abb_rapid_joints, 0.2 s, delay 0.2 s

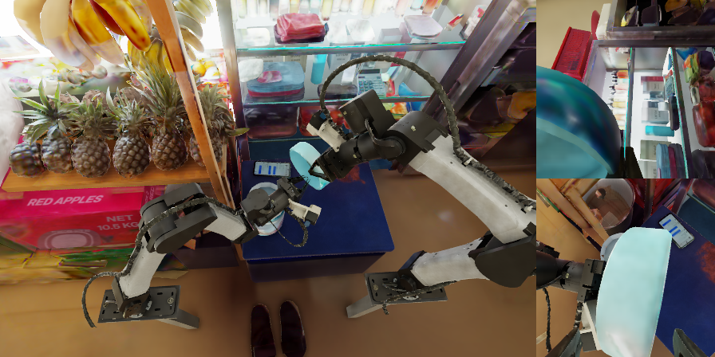R joints 38 80 86 -62 -11 -2, 254 -134 893, 31 49 -82, 71 -69 -14, 71. L joints -61 128 59 75 -6 92, 288 -118 772, 57 -82 10, 7 -7 -99, 3. Camera -135 11 1463, 53 -2 -85, -6 -100 -1
T_ROB_R: MoveAbsJ [37.5,80.5,86.5,-62.4,-11.2,-2.2], vmax, fine, tool0;
T_ROB_R: g_MoveTo 70.5;
T_ROB_L: MoveAbsJ [-61.3,128.0,59.2,74.9,-5.9,91.8], vmax, fine, tool0;
T_ROB_L: g_MoveTo 3.4;

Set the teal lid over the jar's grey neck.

T_ROB_R: MoveAbsJ [37.5,80.4,86.6,-62.6,-11.7,-2.6], vmax, fine, tool0;
T_ROB_R: g_MoveTo 58.1;
T_ROB_L: g_MoveTo 0.1;
